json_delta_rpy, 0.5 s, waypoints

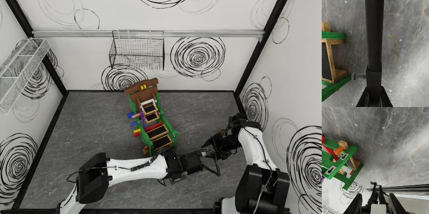R 245 -263 148, 12 57 -81, -80 -43 -42, 38. L 193 -118 85, 43 -5 -90, -83 -41 -37, 16. Camera -125 -53 897, 64 -1 -77, -1 -100 1

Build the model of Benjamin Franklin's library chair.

{"right": {"position": {"x": -9.6, "y": 8.2, "z": 1.4}, "rotation": {"roll": 2.8, "pitch": 2.6, "yaw": 1.0}, "grip": 0.40}, "left": {"position": {"x": 5.0, "y": -0.9, "z": -0.5}, "rotation": {"roll": 0.5, "pitch": -1.0, "yaw": -0.1}, "grip": 0.00}}
